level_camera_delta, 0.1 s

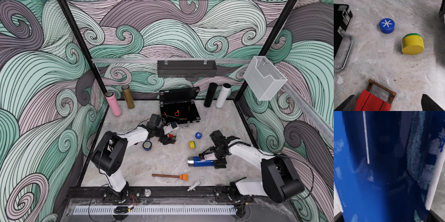R 294 843 311, -2 100 0, -3 0 100, 85. L 31 772 448, 74 65 18, 24 1 -97, 76. Camera 876, 0 76 65, 100 1 0

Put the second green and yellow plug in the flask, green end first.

R500500500500500500501 L539505492502501494501
